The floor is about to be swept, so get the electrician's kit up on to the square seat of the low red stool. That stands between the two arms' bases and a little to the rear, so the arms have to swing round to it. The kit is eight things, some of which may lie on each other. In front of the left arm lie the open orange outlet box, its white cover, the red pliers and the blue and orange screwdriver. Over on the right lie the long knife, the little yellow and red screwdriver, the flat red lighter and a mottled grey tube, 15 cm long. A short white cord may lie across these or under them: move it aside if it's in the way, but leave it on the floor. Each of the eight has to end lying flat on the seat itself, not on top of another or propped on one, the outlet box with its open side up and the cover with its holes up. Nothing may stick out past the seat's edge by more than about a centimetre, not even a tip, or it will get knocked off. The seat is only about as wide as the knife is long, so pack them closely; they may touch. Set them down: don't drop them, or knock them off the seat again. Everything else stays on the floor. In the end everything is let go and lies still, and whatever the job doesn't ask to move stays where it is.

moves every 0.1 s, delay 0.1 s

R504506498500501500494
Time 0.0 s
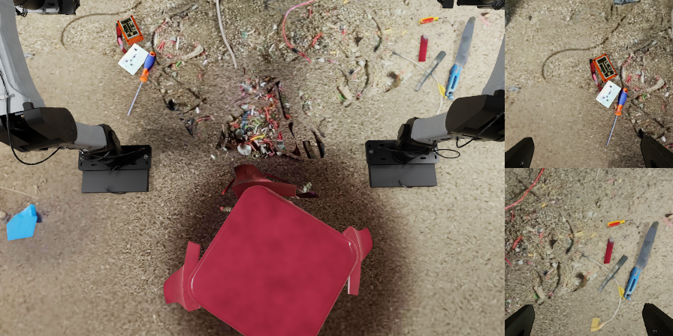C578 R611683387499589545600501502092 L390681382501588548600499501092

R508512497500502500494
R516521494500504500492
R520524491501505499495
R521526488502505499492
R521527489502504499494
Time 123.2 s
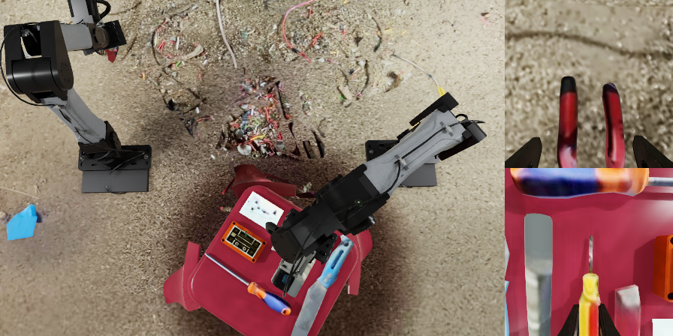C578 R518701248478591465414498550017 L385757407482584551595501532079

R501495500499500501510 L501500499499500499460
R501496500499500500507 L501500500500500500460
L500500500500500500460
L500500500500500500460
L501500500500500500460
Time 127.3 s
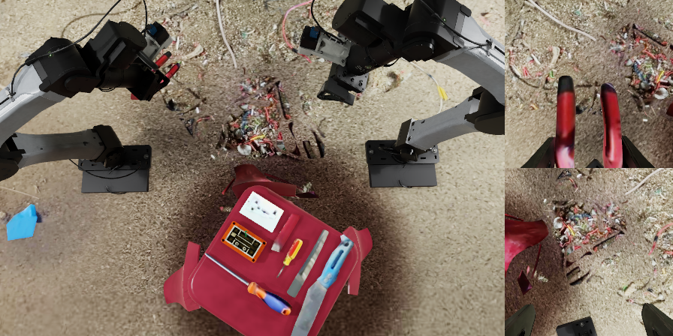C578 R534681338458590511526500596091 L445696346536585539573500432054

R498502511502505498500 L519470472504505494490
R498502510502505498500 L517470470504505494490
R498502510502505498500 L515471471504505493490
R498502510501505498500 L514472471503505492490
R498502510501505498500 L513473469503505493490
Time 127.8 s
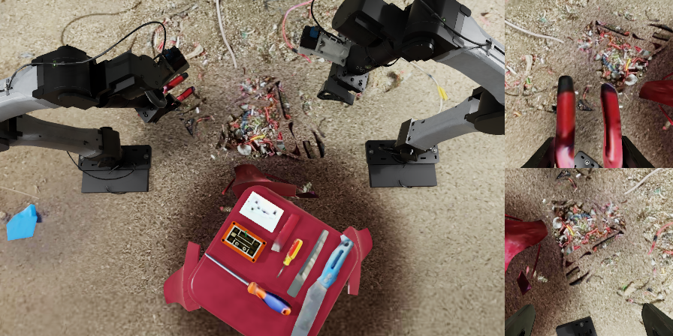C578 R534681338458590512527500596091 L453691332542584534561501421054

R497502510501504498500 L512475469502505493490
R497502509501504499500 L513476468502505493490
R497502509501504498500 L513477468502505492490
R497502509501504498500 L513477468501505492490
R497502509501504498500 L513479468501505492490
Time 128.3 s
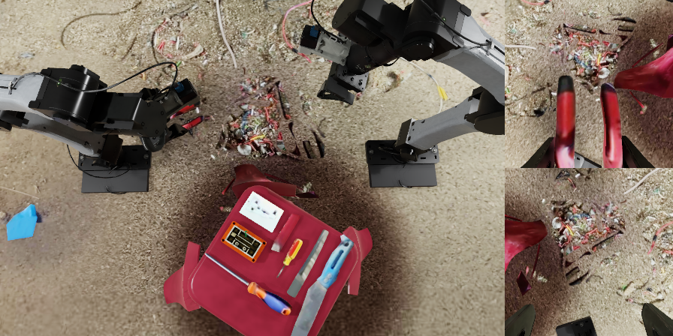C578 R534681338458590512527500596091 L460686314548584526545502411054

R497502509501504498500 L513480467501506493490
R497502509501504499500 L513481467501507493490
R498502507501504499500 L513482467500507493490
R500501505501503499500 L513482466500507492490
R499500504 L515482465500508492490
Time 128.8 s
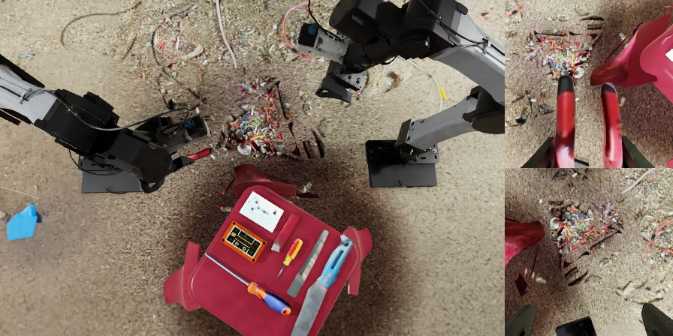C578 R534681340459590512529500596091 L464685300552583520532502405054

R499500504 L516482463499508492490
R499501504 L516482463499509492490
R500501503 L515482463499509492490
R500501503 L515482462499510492490
R500501503 L515482462499511493490
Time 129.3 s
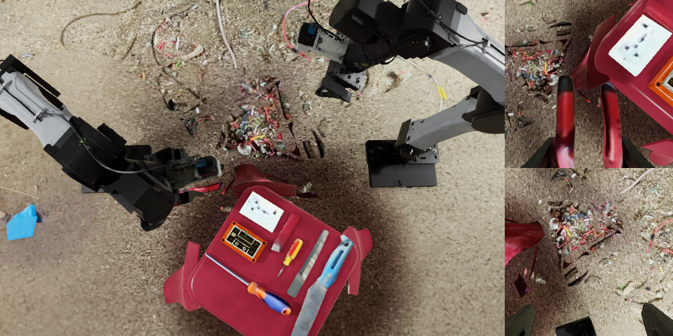C578 R534681340459590513529500596091 L471685282556582510516501401054

R500501503 L515482461499512493490
R500501503 L514483460499512493490
R500501503 L512483458499513494490
R499501502 L512483457499514495490
L513483456498514495490
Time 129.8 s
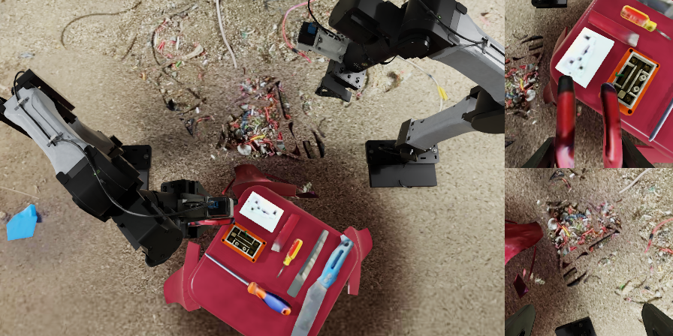C578 R534681340460591514530499595091 L477685266559581502501501400054

L512483456498514494490
L511483456498514494490
L511483456498514495490
L511482455497515495490
L511482454497515495490
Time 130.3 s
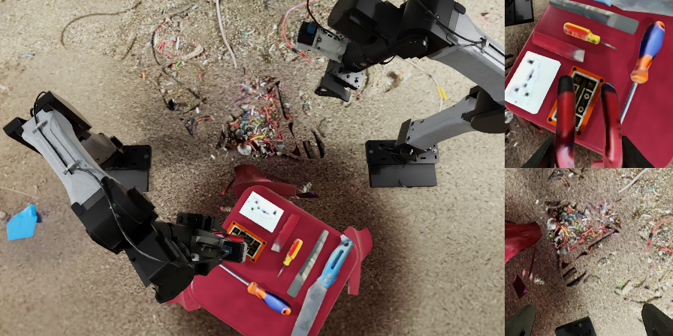C578 R534682340460591514531499595091 L483685251559580493486501401054

L510482454497515494490
L509482454497515494490
L509483454497515493490
L509483454496515492490
L504484467497512493490
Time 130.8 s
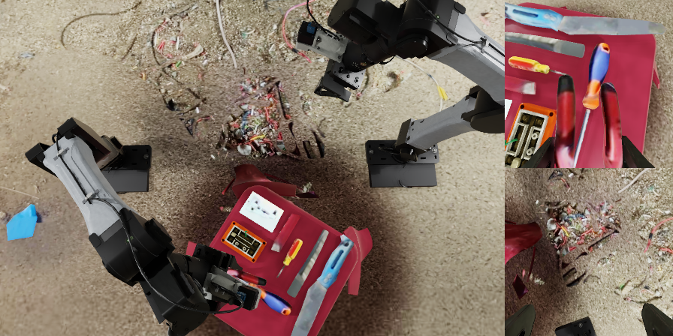C578 R533682341460591514531499595091 L490685233559579480468500405054

L503486471497511494490
L504487472496510494490
L505487471496510494490
L501488478497508496490
L500489481497508497490
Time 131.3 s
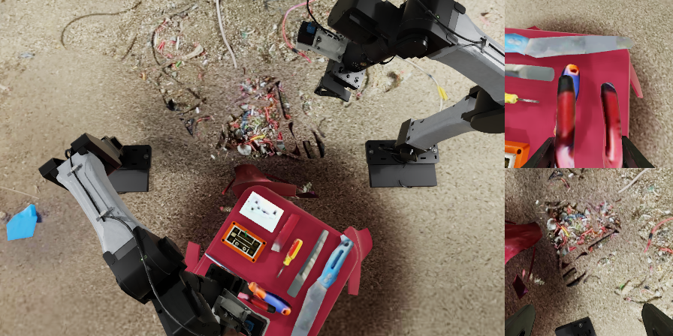C578 R533682341460591514531499595091 L494687223558577473457501410054

L500488483497507497490
L501488485497506497490
L501489486497505497490
L501489488497505497490
L501489489497504497490
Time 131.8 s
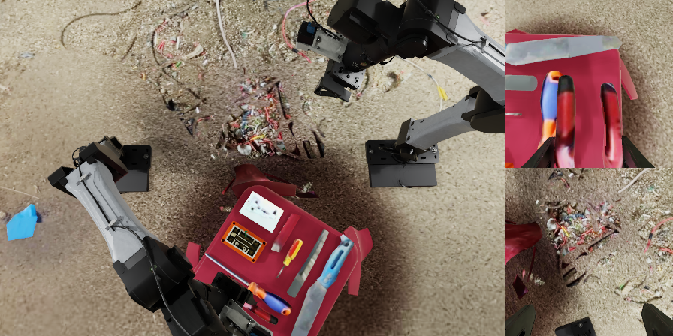C578 R533682341460591514531499595091 L495690219555578470451501413054

L501488490497504497490
L502488489497504497490
L501486491496503497490
L501484493496502497490
L500483495496501497490
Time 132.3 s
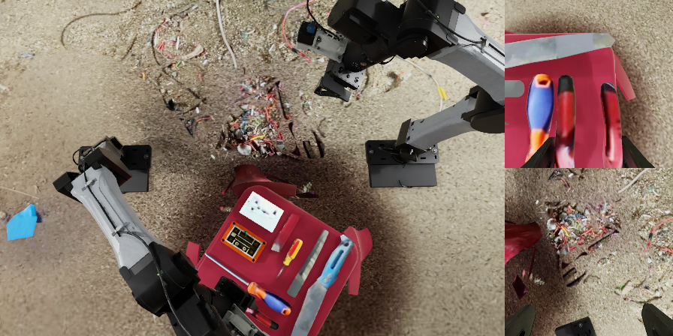C578 R533682341460591514531499595091 L495692217553579469448501415054

L501483496496501496490
L500484497497500497490
L500484497497500497490
L500484498497500497490
L500484498497500497490
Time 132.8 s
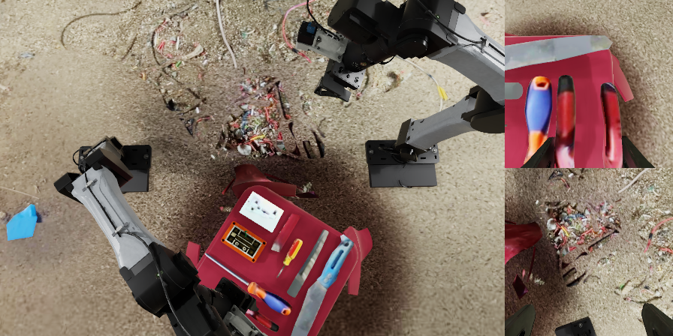C578 R533682341460591514531499595091 L495692216552579468447500415054

L500484498497500497490
L500484498497500497490
L500484498497500497490
L500485498497500497490
L500487498497500497490
L499489498498500497490
L499490499498500498490
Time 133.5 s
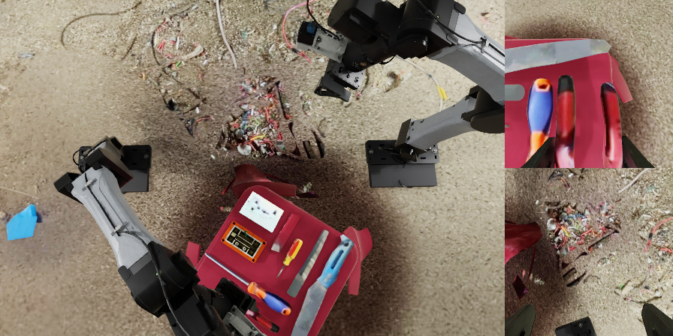C578 R533682341460591514531499595091 L496690216553578467447500415054

L499490499498500498490
L499489498498500497490
L499489498498500497490
L499489499498500498490
L499490499498500498490
L499489498498500497490
L499489498498500497490
L499489499498500498490
L499490499498500498490
L499489498498500497490
L499495500500500500490
L499500501501500503490
L500507501503500506490
L502510500503499506490
L503508500501499505490
L503504499
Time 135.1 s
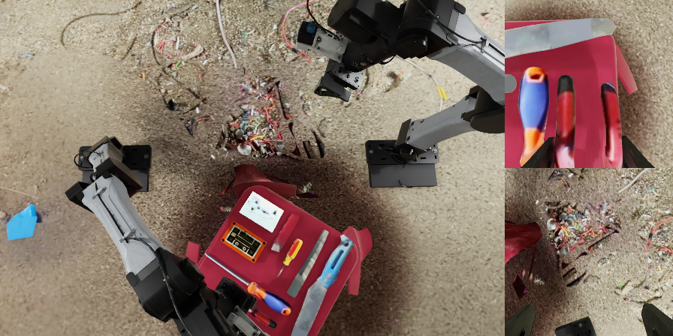C578 R533682341460591514531499595091 L495695217547584472447501415054

L502500499497499500490
L501500500497499499490
L498500503
L496491505497499498490
L497494505
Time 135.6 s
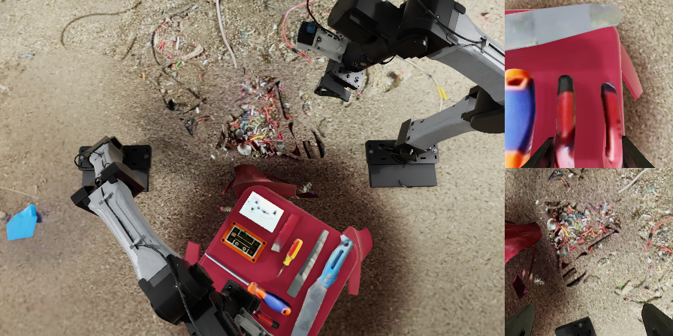C578 R533682341460591514531499595091 L496701216545585472447501415054

L497497505
L497498505
L497498505
L497498505
L497498505
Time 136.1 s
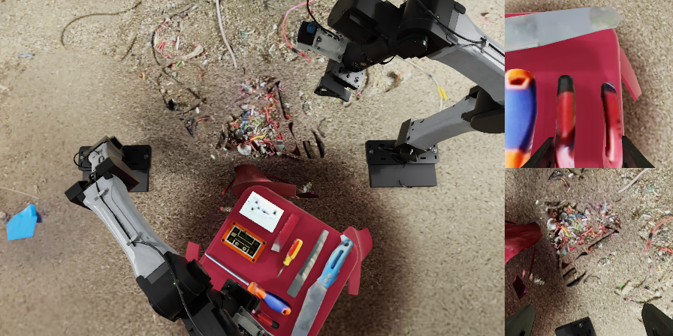C578 R533682341460591514531499595091 L496700216546584471447500415054

L497498505
L497498505
L497498505
L497498505
L497498504
L497499504
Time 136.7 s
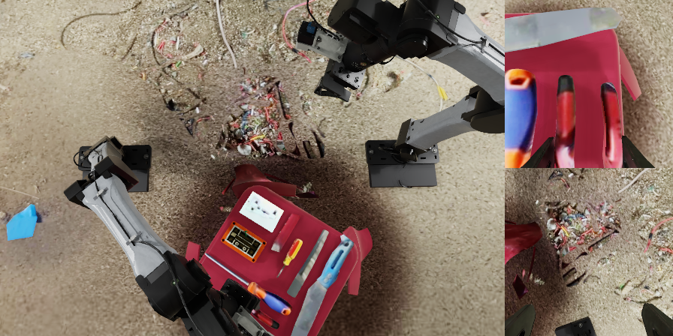C578 R533682341460591514531499595091 L496700216546583470447500415054

L497498504
L497498504
L497498504
L497498504
L497498504
L497498504
L497498504
L497498504
L498498504
L499498502
L499498502500499500514
L499498502500499500510
L499498502500499500508
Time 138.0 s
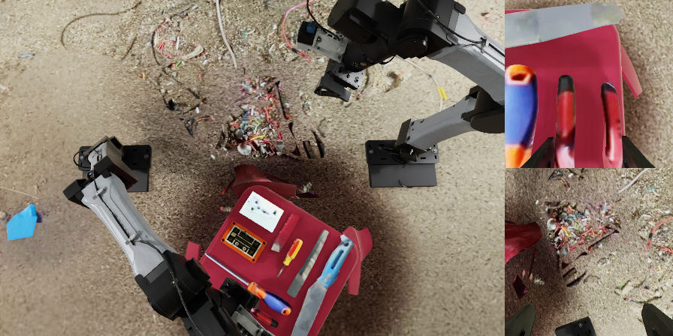C578 R533682341460591514531499595091 L495701216546584471447500415060

L501496500
L501496500
L501496500
L501496500
L499490501498500497500
L497484502496500495500
L493472504495500493500
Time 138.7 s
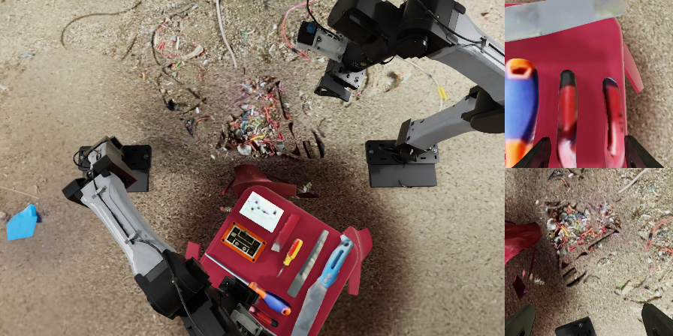C578 R533682341460591514531499595091 L495701217545584472447500415064

L491462506495499492500
L486457509496499493500
L482459512497500495500
L478468516499500497500
L475473517499501499500
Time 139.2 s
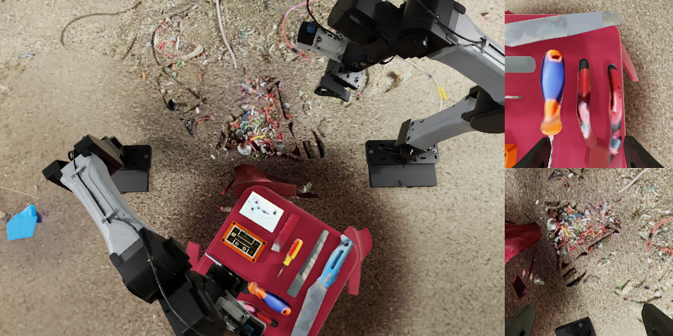C578 R533682341460591514531499595091 L490690224549582470449500414064

L471482521501501501500
L470491522502501502500
L470498521502501502500
L470500521501502502500
L469500522500502501511
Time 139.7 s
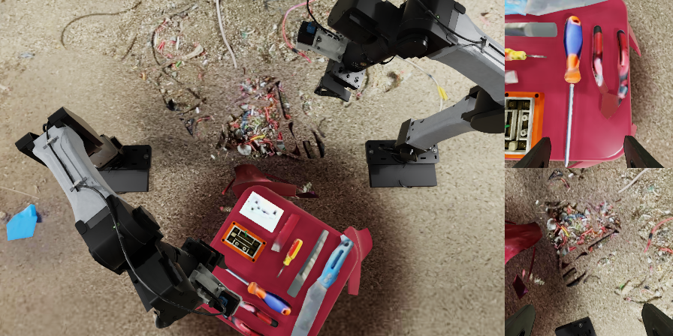C578 R533682341460591514531499595091 L479684236547584473450500414064

L469498522499502500511
L470497520499502499513
L471497519498502499508
L473498517498502499511
L477498514499502499508
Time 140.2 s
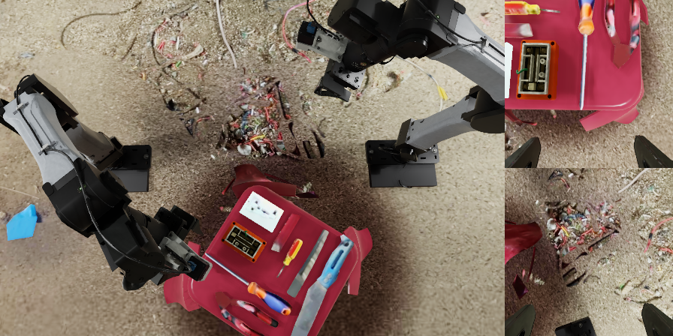C578 R533682341460591514531499595091 L467684248546585474450500414081

L481497510
L485498507
L487499505
L490500503
L491500501
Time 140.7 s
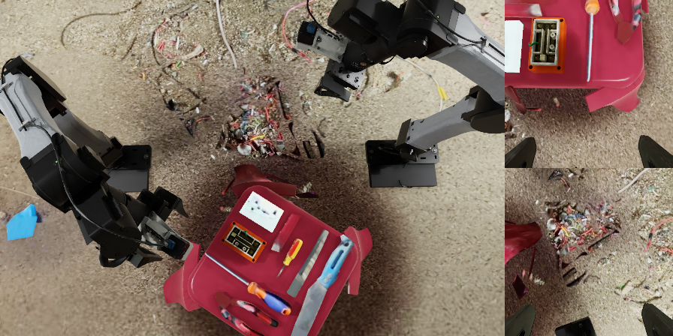C578 R533682341460591514531499595091 L459682256546584472449499414089

L493500501
L494500499
L494500499
L494500500
L494500500
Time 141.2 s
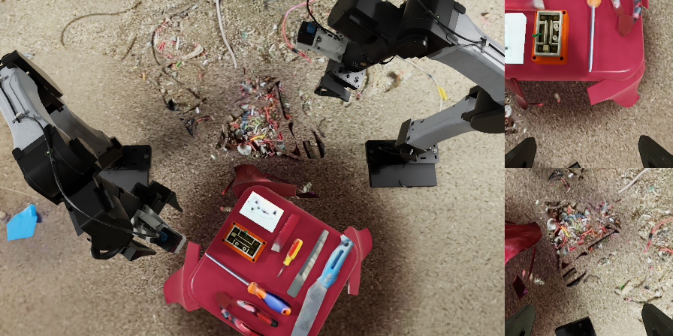C578 R533682341460591514531499595091 L456681259546584472449499414089

L496500497
L498500495
L500501494
L500501494
L500501494
L500501494
L500501494
L500501494
L500501494
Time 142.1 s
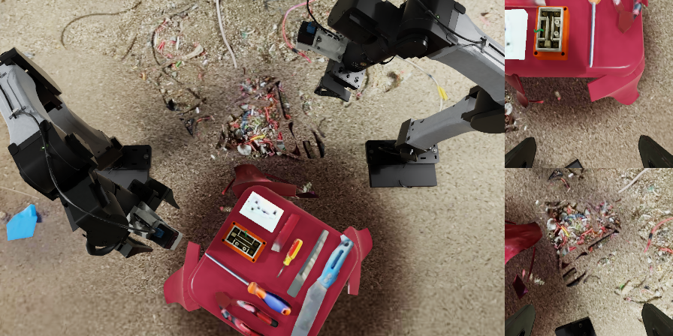C578 R533682341460591514531499595091 L455681260546584472449499414089

L501501495
L502501496
L502501497
L502501497
L502500498
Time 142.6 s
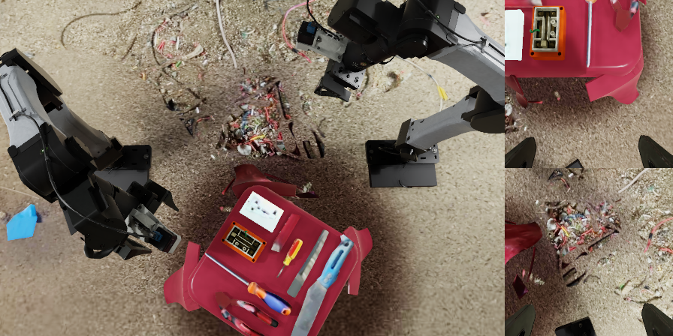C578 R533682341460591514531499595091 L455681259546584472448500415089

L502499498
L502499498
L501499498
L501499498
L502499498
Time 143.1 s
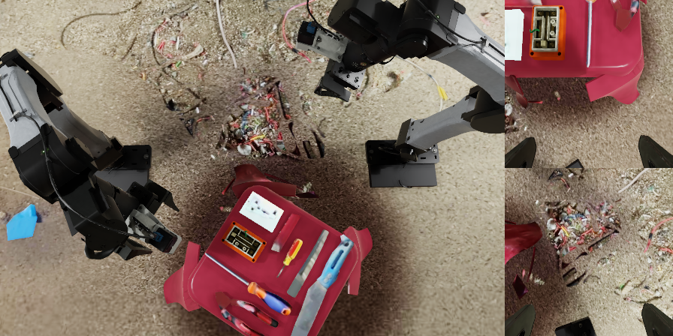C578 R533682341460591514531499595091 L455681259546584472448500415089

L502499498
L501499499
L501499499
L502499498
L502499498
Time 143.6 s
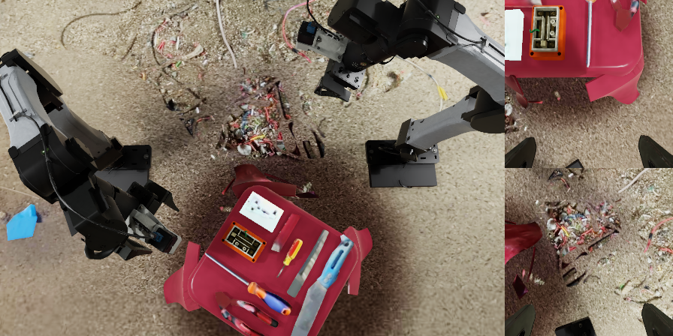C578 R533682341460591514531499595091 L455681259546584472448500415089

L501499499
L502499499
L501499498
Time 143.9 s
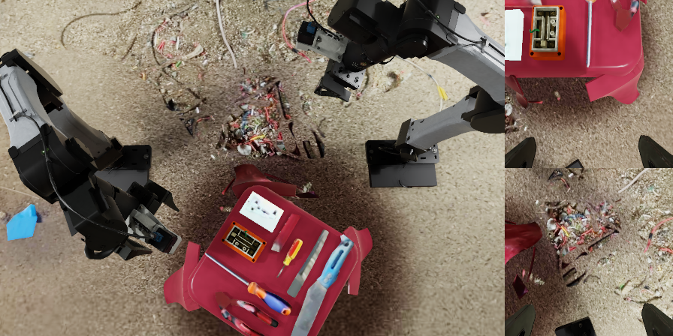C578 R533682341460591514531499595091 L455681259546584472448500415089

L501499498
L502499498
L502499499
L501499499
L501499498
L502499498
L502499499
L501499499
done
